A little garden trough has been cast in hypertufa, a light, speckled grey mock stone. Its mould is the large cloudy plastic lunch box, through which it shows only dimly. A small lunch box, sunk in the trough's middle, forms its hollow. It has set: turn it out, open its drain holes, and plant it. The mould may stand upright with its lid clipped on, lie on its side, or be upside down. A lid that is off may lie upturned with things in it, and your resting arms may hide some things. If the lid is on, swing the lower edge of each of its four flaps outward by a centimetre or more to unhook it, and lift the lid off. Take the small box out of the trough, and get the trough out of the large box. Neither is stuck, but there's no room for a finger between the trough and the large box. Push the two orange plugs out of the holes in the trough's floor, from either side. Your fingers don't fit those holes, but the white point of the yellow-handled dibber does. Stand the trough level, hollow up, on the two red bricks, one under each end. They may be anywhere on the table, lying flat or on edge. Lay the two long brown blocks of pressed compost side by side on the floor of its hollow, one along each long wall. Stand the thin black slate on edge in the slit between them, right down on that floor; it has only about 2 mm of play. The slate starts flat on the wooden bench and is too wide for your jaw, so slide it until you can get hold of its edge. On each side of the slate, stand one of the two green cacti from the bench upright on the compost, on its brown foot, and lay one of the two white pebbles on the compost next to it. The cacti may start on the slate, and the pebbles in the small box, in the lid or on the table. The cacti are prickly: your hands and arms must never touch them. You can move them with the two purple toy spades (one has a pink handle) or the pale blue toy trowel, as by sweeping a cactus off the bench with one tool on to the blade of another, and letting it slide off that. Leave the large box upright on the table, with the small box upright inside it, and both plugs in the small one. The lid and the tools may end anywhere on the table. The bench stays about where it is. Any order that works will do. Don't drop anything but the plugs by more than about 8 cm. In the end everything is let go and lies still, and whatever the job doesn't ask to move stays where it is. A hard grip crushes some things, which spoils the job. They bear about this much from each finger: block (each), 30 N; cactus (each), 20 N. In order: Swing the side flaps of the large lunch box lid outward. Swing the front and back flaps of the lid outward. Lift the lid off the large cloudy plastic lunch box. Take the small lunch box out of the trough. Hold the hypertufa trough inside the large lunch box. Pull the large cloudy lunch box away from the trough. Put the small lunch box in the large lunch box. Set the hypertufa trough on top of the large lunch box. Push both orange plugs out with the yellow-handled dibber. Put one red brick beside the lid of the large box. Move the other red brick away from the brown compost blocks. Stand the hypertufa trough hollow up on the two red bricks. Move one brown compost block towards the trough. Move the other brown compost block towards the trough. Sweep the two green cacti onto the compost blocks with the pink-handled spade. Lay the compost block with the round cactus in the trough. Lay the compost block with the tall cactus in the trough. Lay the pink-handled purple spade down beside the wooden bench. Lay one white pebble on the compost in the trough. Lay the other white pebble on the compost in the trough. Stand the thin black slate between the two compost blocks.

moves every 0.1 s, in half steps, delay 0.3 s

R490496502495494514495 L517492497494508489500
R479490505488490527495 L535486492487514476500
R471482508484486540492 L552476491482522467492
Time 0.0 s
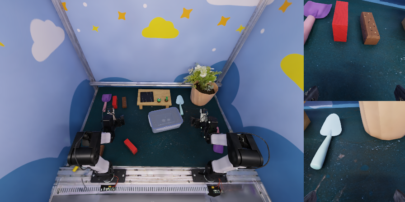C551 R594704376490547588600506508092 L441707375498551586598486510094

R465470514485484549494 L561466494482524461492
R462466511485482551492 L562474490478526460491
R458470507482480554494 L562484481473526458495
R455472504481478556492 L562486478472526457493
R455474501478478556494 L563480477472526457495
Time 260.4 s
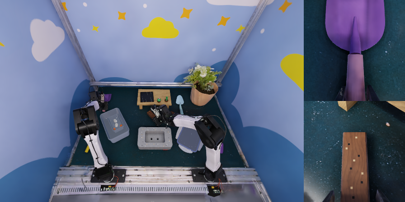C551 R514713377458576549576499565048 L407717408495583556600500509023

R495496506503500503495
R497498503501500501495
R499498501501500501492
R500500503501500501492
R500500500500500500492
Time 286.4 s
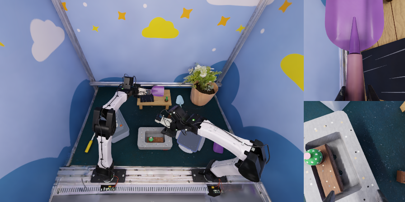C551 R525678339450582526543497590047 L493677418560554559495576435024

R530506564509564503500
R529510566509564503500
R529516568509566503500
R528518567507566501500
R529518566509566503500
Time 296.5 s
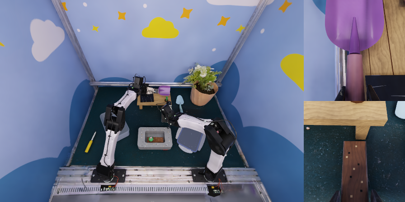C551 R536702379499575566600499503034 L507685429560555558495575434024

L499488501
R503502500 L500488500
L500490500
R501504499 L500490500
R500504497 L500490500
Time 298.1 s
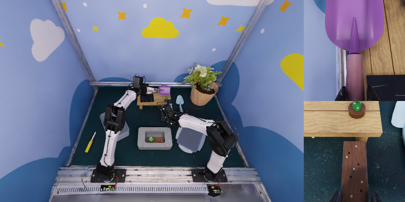C551 R536699380499572569600499502034 L507684429560555559495576435024

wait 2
R500502506 L501512496503502500490
R499502510 L501522493
R500502511 L503528491
R500504514 L502536489
R502510513 L504538487
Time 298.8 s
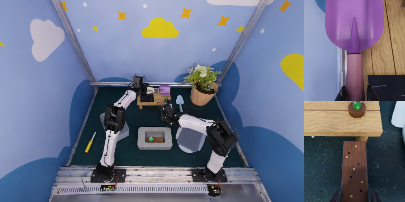C551 R536698380499572569600500502034 L507684429560553560495577436024

R500512514 L505540486
R503514511 L505532489
R506514508 L507530487
R507516507 L507530484
R506514505 L507532484
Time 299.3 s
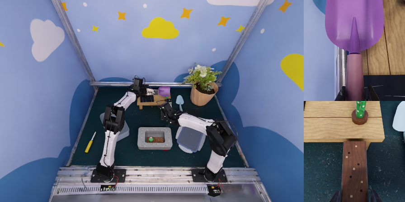C551 R535697382498571570600501502034 L507687428560553560495577436024

R506514505 L507528487
R506514505 L507524490
R504512504 L505522489
R500508500 L505524489
R497504500 L505524489
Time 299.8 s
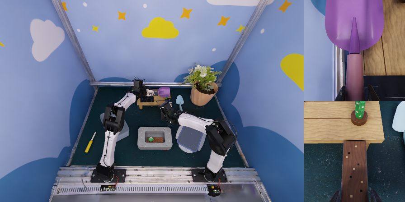C551 R536698382499572570600500501034 L507688427560552560495578437024

L505522491
L503516494
L500510497
L499506499
hold
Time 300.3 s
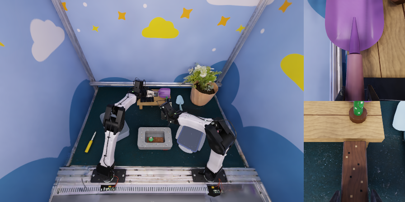C551 R536699382499573569600499502034 L508690426560554559495577436024

hold
L500504492
L498504482
L499502475
L500502470
L503502470
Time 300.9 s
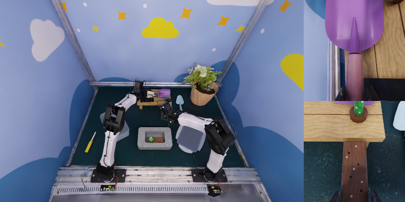C551 R536699382499573569600499502034 L508691425560553559495577436024

L502502469
L502502469
L502502469
L503502470
L503504470
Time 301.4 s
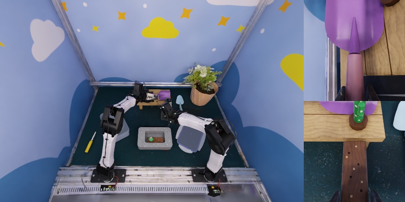C551 R536699382499573569600499502034 L507691419560553559495577436024

L503504470
L502504472
L502504472
L500504470
L502506469
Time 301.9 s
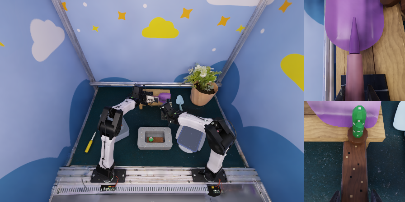C551 R536699382499573569600499502034 L507691413560553559494577437024

L502506469
L502504480
L503500491
hold
hold
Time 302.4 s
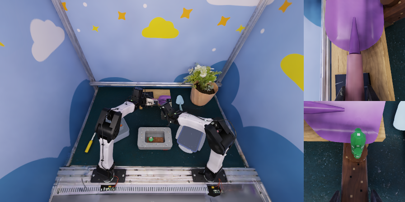C551 R536700382499573568600499502034 L507692407560554559494577436024

L502496513
L501494523
L503482535
L501474542
L499474545
L497482541490502502490
L494486538486502503490
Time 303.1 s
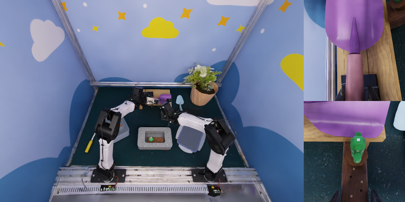C551 R536700382499573569600499502034 L509683411561549562495580441024

L490484537485502505490
L488508524483502503490
L488532510482502505490
L489556500482502505490
L490558502482502505490
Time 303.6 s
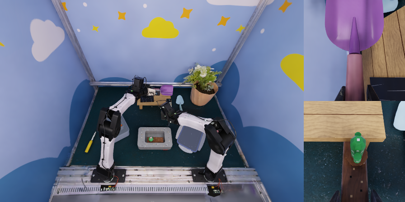C551 R536700382499573569600499502034 L510669418562547563496582443024

L492550506486502503490
L493548507487502502490
L493538507490502502490
L496518504
L500496503
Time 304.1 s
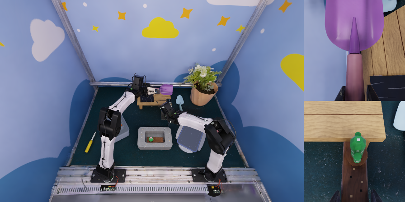C551 R536700382499573569600499502034 L509674418561552560494578438024

L504484501
L504488501
L503494500
L501494499
L500494500
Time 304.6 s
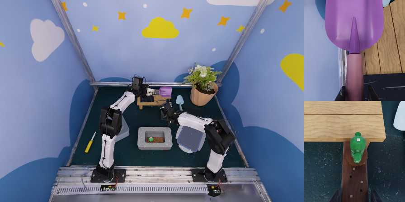C551 R536700382499573569600499502034 L508677418561554558494576436024

L500496500
L501496499
L500496500
L500496500
L500496500
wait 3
R500488492499496501500 L476502513503498500490
R499476483499492501500 L450506530506496500490
R501468476499490501500 L428510542508496500490
R499460469499480501500 L414518551508494500490
R497462465497474500500 L415528552508496500490
R497474462494468497500 L428536550506500500490
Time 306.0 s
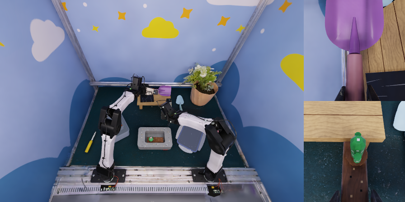C551 R536697382498572569600500503034 L504676421561551560495579439024

R497484459491464495500 L435542549506502500490
R497488459490462493500 L434536550507502498490
R494488459490462493500 L434526550510500498490
R492484459491460495500 L431520553511500500490
R490482458493460496500 L430520555511500500490
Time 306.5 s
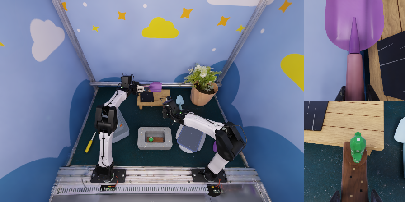C551 R535687379486570570598501518034 L486679431559548565498582443024

R490482458493460496500 L434522550510500498490
R487476455493456496500 L439538544507500498490
R484472452493450496500 L445552539
R476472450493446499500 L467546527
R466470449494442500500 L486536515
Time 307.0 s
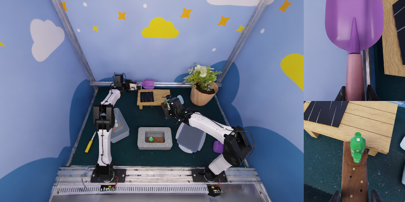C551 R534680375474571566593499538034 L471680441557541571500586450024

R457472446496442502500 L499522504
R452478443496440502500 L504512504
R453484442494440500500 L503514506
R451484441494440500500 L504514504
R450484439496440502500 L502516504
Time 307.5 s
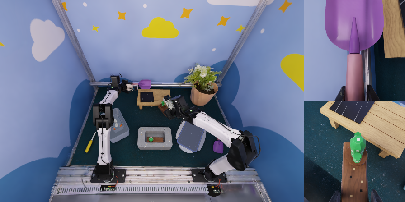C551 R530676368458573553576497564034 L467684443558541571499587451024

R449486438496440502500 L501518501
R450490436493440502500 L500514500
R448492435492440500500 L500508500
R447500434490438499500
R448510429489438498500
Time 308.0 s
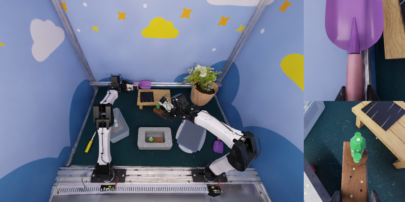C551 R525672363446574541557496582034 L467686444558541570499587450024

R461522425486438495500
R469524422486440492500
R476526420486440489500
R480528419486440489500
R485532417484446488500
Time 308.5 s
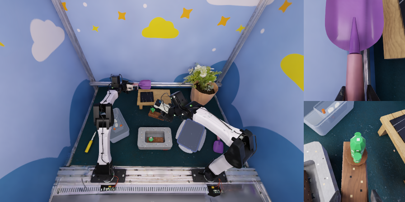C551 R519670356439576524530494595034 L467686444558541570499587450024

R490534417483454489500
R491528431484468493500
R491524437484478496500
R491524439483484498500
R492526438483488498500
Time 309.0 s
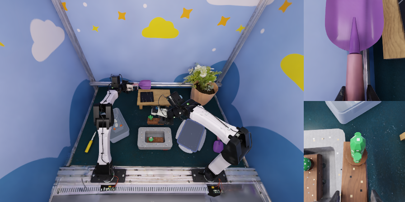C551 R517673348442581508505493600034 L467686444558541570499586450024

R497526445483490498500
R500522448486492498500
R500514450487494499500
R500514448487494499500
R498516449489494498500
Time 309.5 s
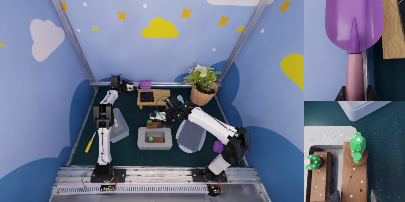C551 R516675344443582504501495600034 L467686444558541570499586450024

R500516453489496498500
R502514460489496500500
R502512466489498500500
R500510470489498500500
R499508472489496500500
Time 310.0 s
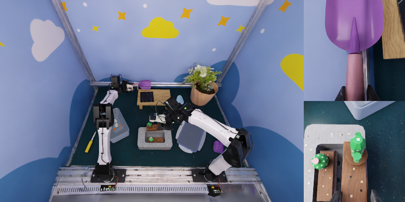C551 R516676340445583503499496600034 L467686444558541570499586450024

R499508469489496500500
R499508469489496500500
R499508472490496502500
R499506477490496502500
R498502484493498502500
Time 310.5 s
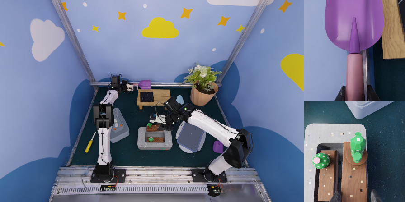C551 R516677339445584503499496600034 L467686444558541570499586450024

R498500490
R501500493
R501500496
hold
hold
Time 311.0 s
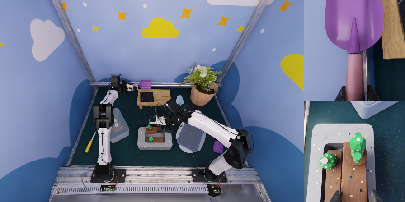C551 R516677336444583499498500600034 L467686444558541570499586450024

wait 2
R500510500 L501510499
R500520497 L503522497
R499528499 L503528497
R494526503 L503538494
R492524509504498504500 L501540493
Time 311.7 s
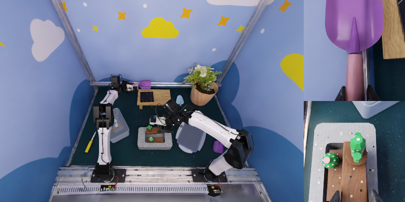C551 R517679335445584498498501600034 L467686444558541570499587450024

R489524512506498505500 L501538493
R490526510504498504500 L498528496
R492526509 L499518499
R492524509 L500514486
R493522507 L502514474
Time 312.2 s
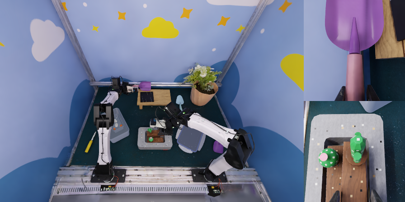C551 R517685334445584497498502600034 L467690443558541570499586450024

R493520507 L500514465
R495520506 L501510455
R493516507 L503510450496498504490
R493512507 L503510450496498504490
R493508507 L503510450495500506490
